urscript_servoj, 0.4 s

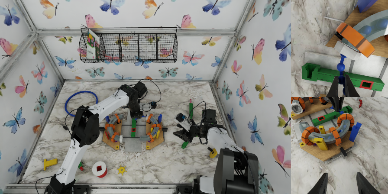R joints -10 79 39 -28 -46 -60, 283 -229 107, 39 67 -63, 87 -50 0, 51. L joints -38 137 123 -66 8 41, 388 -21 75, 7 -21 -98, -98 -17 -3, 12. Camera -122 -60 883, 63 0 -78, 0 -100 0
servoj([-0.1706, 1.3757, 0.6889, -0.4902, -0.7992, -1.0476]) # right
rq_move(118) # right
servoj([-0.6638, 2.3861, 2.1504, -1.1519, 0.1381, 0.7236]) # left
rq_move(222) # left

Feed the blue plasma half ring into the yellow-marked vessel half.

rq_move(116) # right
servoj([-0.6656, 2.4206, 2.1904, -1.1315, 0.1778, 0.7488]) # left
rq_move(228) # left
